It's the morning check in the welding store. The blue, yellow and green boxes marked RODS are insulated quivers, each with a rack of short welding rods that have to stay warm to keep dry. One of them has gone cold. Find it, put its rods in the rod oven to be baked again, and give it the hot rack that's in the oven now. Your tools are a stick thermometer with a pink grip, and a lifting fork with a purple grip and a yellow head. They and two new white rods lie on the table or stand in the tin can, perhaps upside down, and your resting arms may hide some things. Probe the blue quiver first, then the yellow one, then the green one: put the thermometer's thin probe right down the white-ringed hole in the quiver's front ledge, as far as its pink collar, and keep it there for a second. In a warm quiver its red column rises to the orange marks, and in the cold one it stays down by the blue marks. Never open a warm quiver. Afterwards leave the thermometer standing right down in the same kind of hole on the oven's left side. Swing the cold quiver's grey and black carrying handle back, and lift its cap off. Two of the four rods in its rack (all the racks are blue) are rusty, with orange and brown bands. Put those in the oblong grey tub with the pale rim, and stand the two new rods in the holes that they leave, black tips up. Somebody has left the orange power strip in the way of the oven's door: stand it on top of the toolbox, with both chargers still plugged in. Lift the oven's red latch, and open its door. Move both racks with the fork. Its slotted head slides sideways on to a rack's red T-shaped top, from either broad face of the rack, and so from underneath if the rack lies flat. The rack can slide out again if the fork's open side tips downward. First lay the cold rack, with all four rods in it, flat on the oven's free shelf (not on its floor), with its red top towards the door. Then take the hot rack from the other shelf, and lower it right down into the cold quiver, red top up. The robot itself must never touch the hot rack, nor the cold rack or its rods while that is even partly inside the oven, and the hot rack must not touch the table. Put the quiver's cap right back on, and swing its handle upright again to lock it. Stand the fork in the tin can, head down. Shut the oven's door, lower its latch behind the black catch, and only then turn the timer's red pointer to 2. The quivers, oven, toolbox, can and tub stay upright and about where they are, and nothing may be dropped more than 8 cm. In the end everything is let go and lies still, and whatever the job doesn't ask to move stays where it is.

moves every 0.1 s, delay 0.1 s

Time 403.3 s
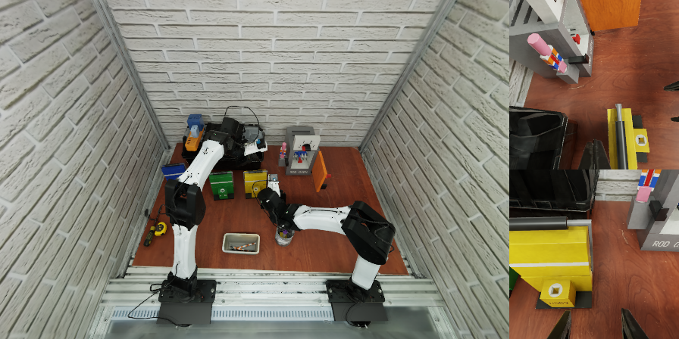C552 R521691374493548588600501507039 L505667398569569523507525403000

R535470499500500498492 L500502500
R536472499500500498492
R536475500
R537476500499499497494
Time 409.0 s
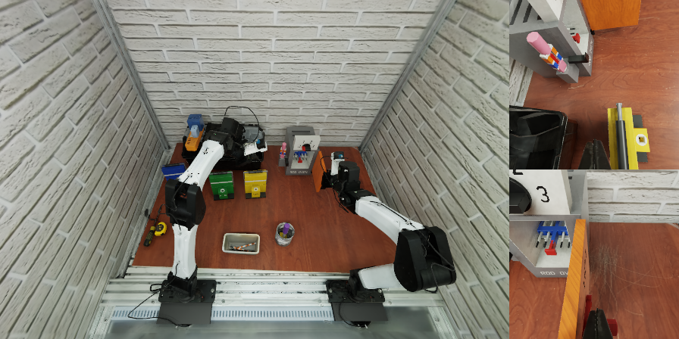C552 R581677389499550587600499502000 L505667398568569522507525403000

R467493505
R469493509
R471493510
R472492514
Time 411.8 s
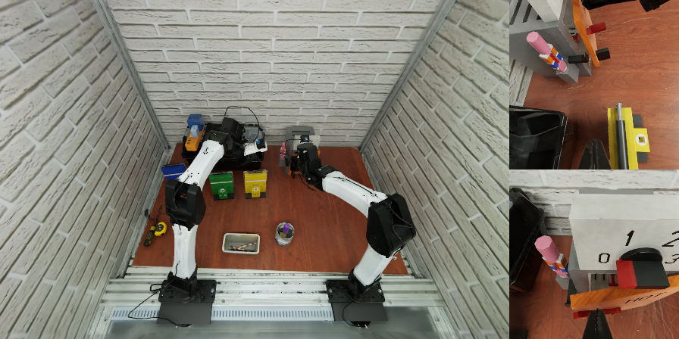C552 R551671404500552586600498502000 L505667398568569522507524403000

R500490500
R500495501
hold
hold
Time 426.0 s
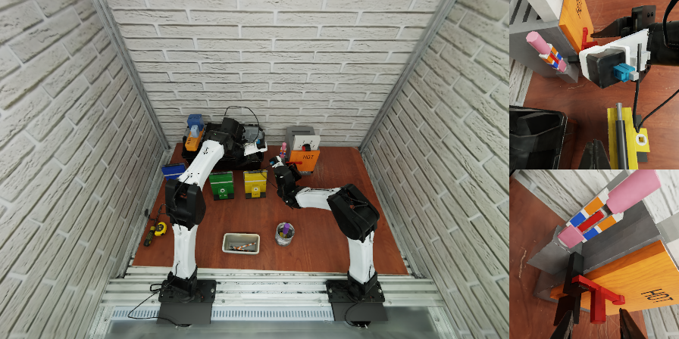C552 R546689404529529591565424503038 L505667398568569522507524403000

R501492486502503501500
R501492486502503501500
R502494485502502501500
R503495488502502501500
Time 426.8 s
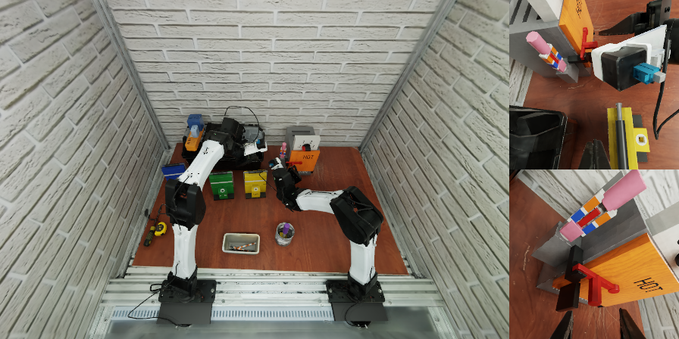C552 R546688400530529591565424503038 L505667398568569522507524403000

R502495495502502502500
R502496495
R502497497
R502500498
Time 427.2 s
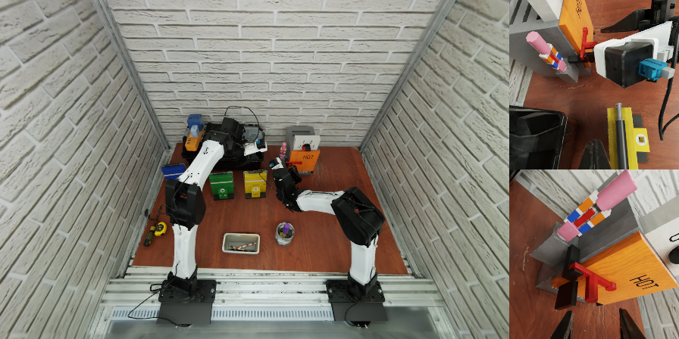C552 R546686399531528591566425501038 L505667398568569522507524403000

hold
hold
hold
hold
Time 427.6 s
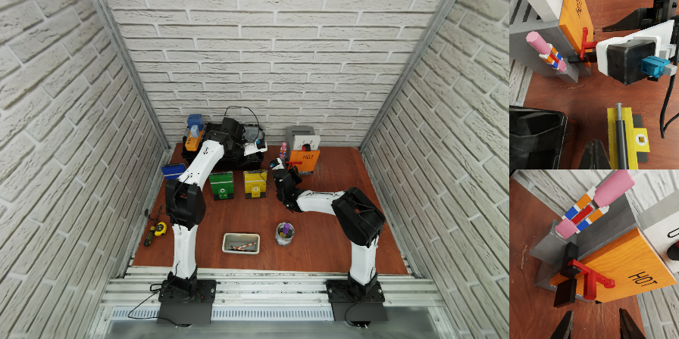C552 R546687399531528591566425500038 L505667398568569522507524403000

R502496501502496494500
R504492501503493488500
R506488502504490482500
R506482505506488480500
R505478506507487480500
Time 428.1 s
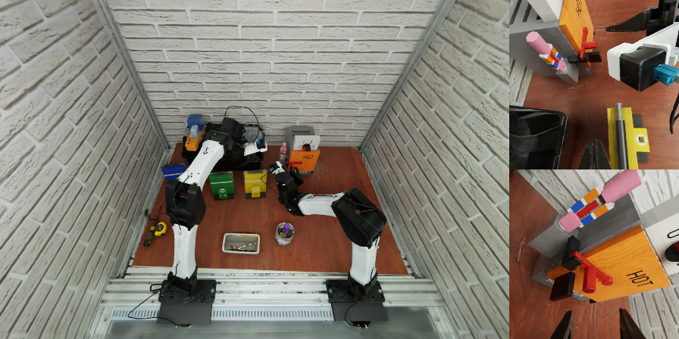C552 R547687397528524593557418504038 L505667398568569522507524403000

R507477507508487480500
R508475508508486479500
R508474507508485479500
R509471507508485478500
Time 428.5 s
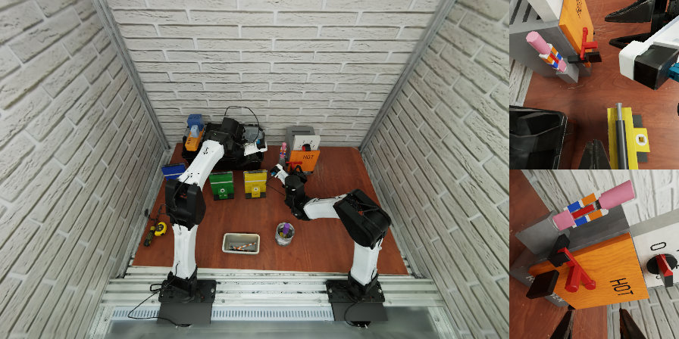C552 R551683397522515596539408506038 L505667398568569522507524403000

R510468506508485478500
R512464505508485478500
R515463504508485477500
R515464512507485478500
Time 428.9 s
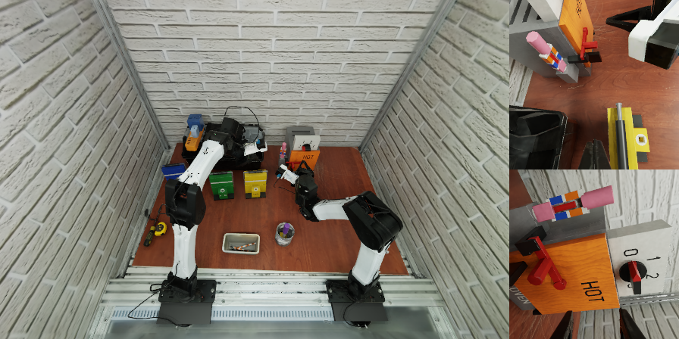C552 R556675398512507599520402504038 L505667398568569522507524403000

R513468519506486479500
R505480517504489485500
R496488512502491490500
R491492507501493494500
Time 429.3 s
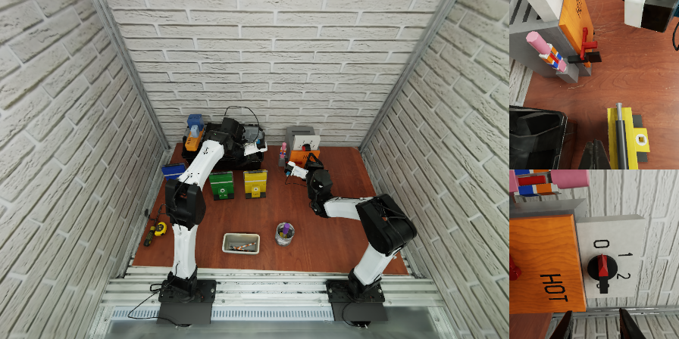C552 R563668402505501600504400501038 L505667398568569522507524403000

R492493506501494496500
R494493506502496497500
R495492505502497498500
R496494504
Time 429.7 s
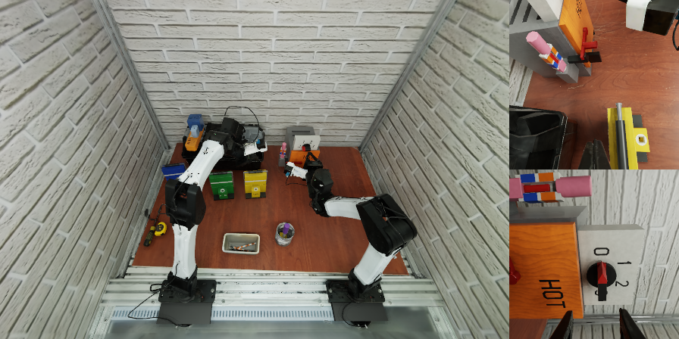C552 R562667403501501600501400501038 L505667398568569522507524403000

R498498503
hold
R500502501
R501503501
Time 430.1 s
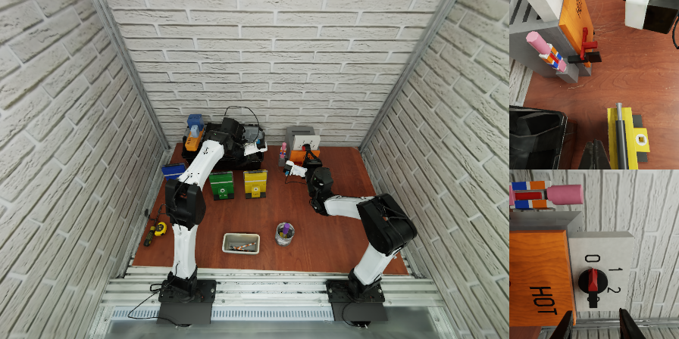C552 R560665403499499600500400499038 L505667398568569522507524403000

R501503501
R501503501
R501503501
R501503501
R501503501
R501503500
R502504508
R503505516499501498500
R503504514
R501503507
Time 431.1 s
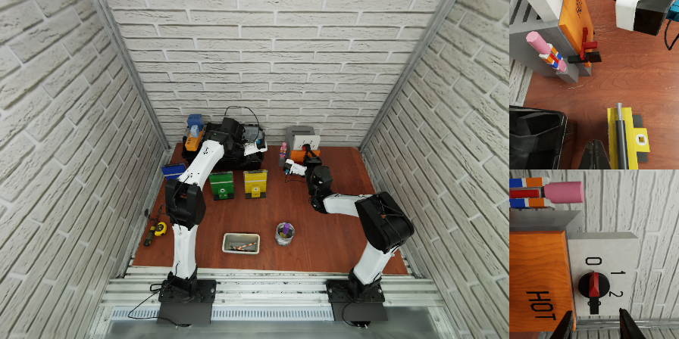C552 R561666406500499600500400499038 L505667398568569522507524403000

R499502501
R498501500
R498501500
R498501500
hold
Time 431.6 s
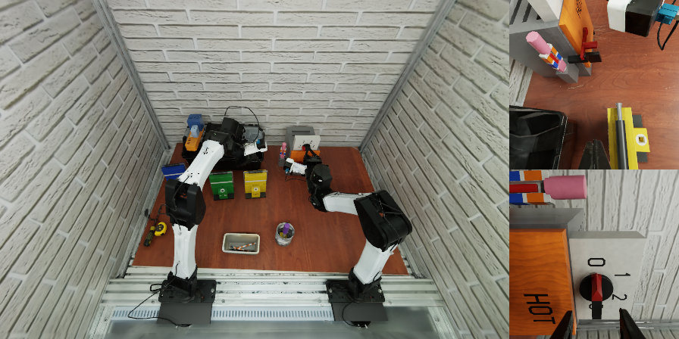C552 R561666407500500600499400500038 L505667398568569522507524403000

hold
R499500506
R499500512
R500500517
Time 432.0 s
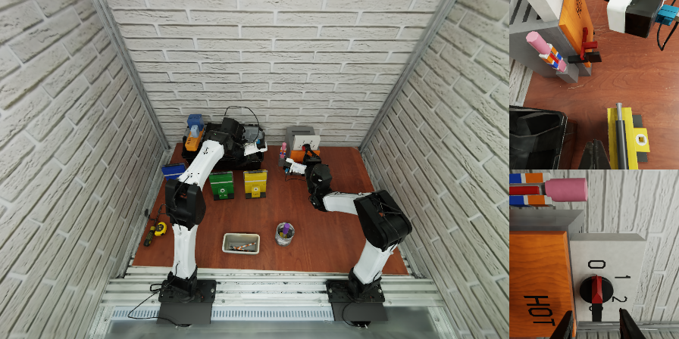C552 R561666408499500600498400500038 L505667398568569522507524403000

R502502519
R502503512
R502503506
R501503501499500500495
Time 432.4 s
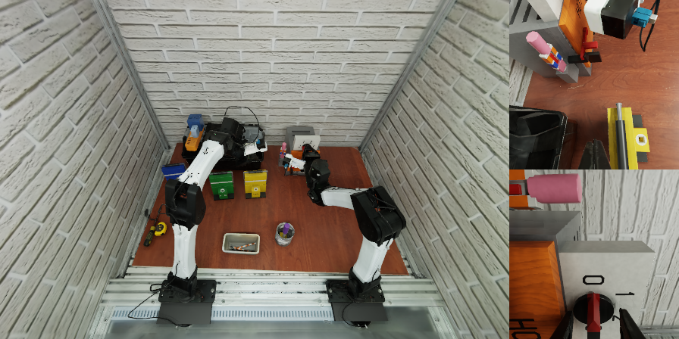C552 R561665413499499600498400499038 L505667398568569522507524403000

R501503501499500500495
R501502501499500500492
R501502500500500500492
R501501500500500501492
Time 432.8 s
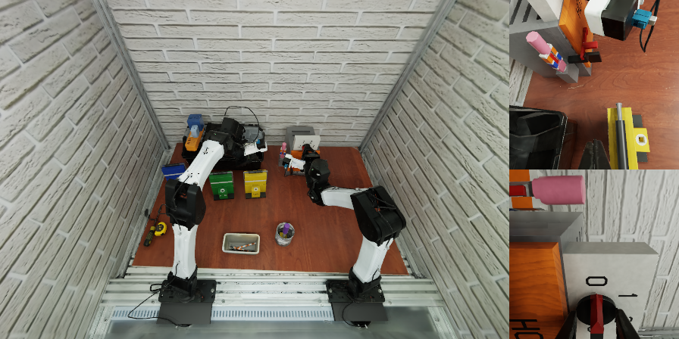C552 R561666414499500600498400500030 L505667398568569522507524403000

R501501500500500501492
R501501500500500501492
R501500500500500501492
R500501500500500501492
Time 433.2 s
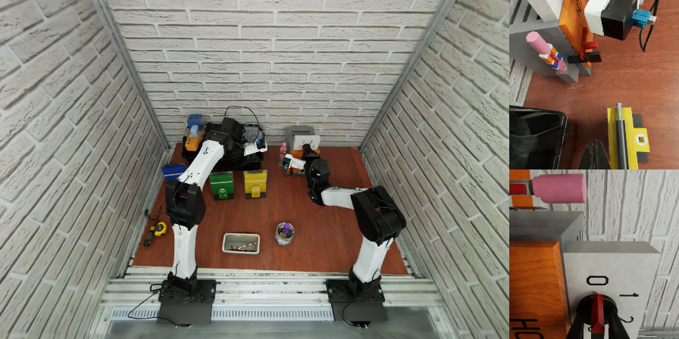C552 R561666414499500600498400500018 L505667398568569522507524403000

R500500500500500501493
R500500500500500501495
R500500500500500500495
R500501500500500500495
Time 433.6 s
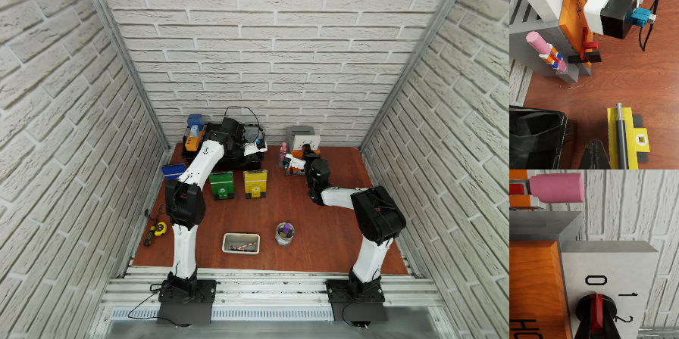C552 R561666414499500600499400500009 L505667398568569522507524403000

R500501500500500500495
R500501500500500500495
R500501500499500518506
R500501500499499537500
R500501500499499553500
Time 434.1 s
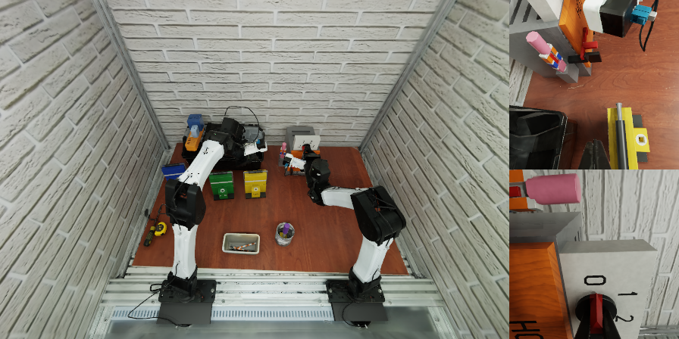C552 R561666414499500600506400500009 L505667398568569522507524403000

R500501500499499561500
R500501500499499565500
R500501500499499567500
R500501500499499568500
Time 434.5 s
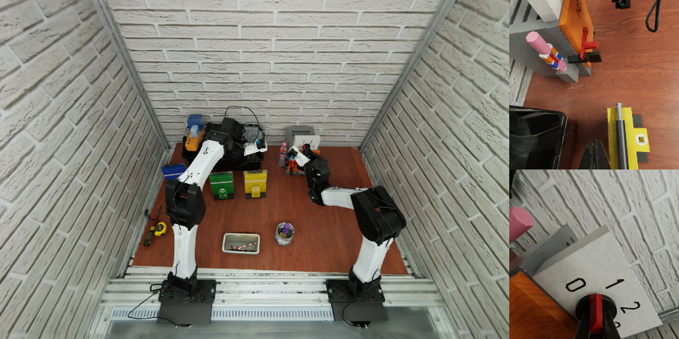C552 R561666414499500600558419500009 L505667398568569522507524403000

R500501500499498568500
R500502500499498566500
R500502500499498564500
R500501500499499560500
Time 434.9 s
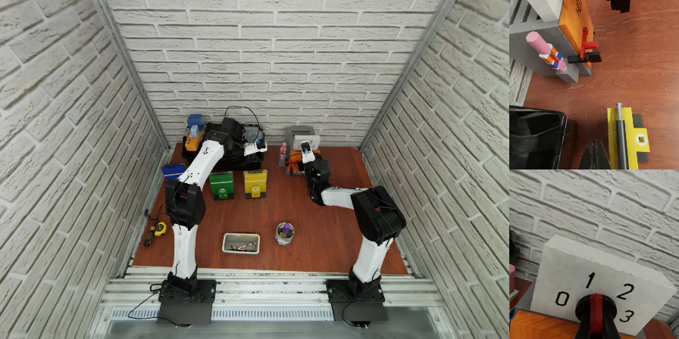C552 R561666414499499600595470501009 L505667398568569522507524403000

R500502500499499557500
R500502500499499555500
R499502500499499554500
R499502500499499539500
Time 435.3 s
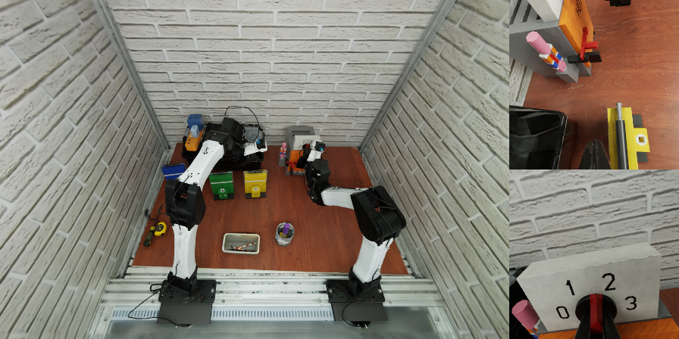C552 R561666414499499600597524501009 L505667398568569522507524403000

R499501500499499524500
R500501500499500512500
R499502500499500505500
hold
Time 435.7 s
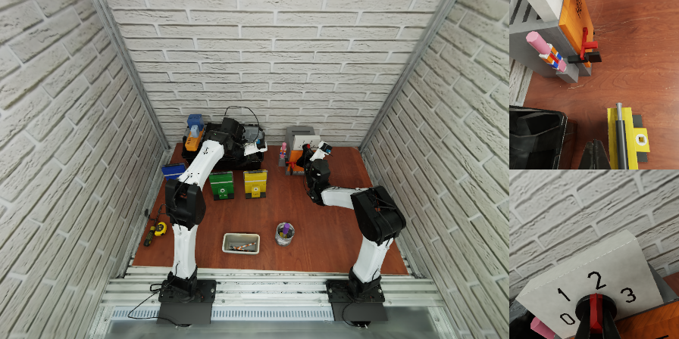C552 R560666414500499600587549501009 L505667398568569522507524403000

hold
R499502500499500500536
R499501500499500499536
R499501500500500499522
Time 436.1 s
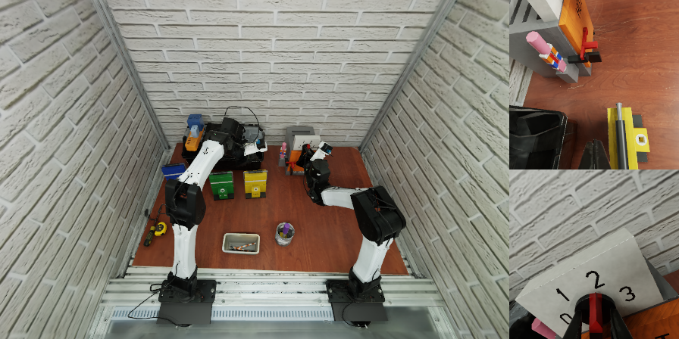C552 R560667414500500600586550500033 L505667398568569522507524403000

hold
hold
R500497500
R501495491
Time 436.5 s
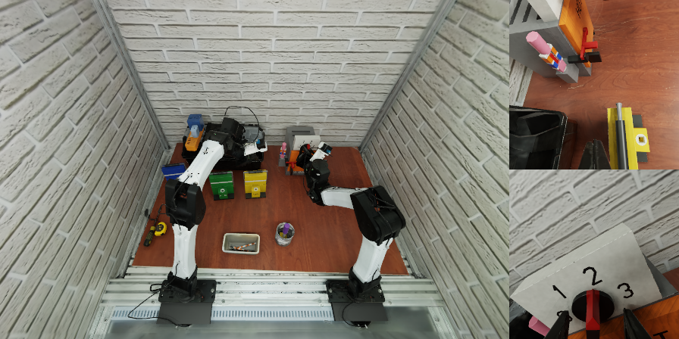C552 R560668414500501600587550500044 L505667398568569522507524403000

R501495484
R502494480
R502494481
R500488483
R500487483
